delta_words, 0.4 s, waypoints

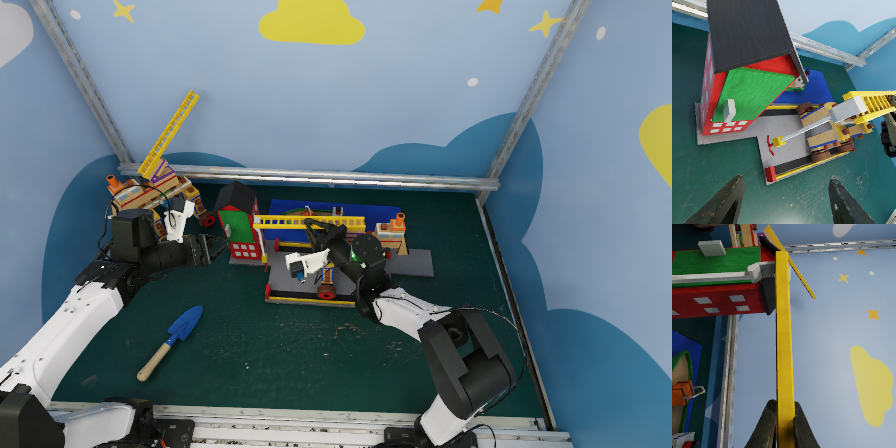R -41 652 519, -69 -3 72, 4 -100 0, 10. L -248 672 473, 61 49 62, 76 -56 -31, 61. Camera 901, 3 78 62, 100 -3 0

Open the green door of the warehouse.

R right 5 up 5 away 32 cw 15 tipleft 2 close 4 L left 20 down 9 away 16 tipaway 1 ccw 16 tipright 16 open 1
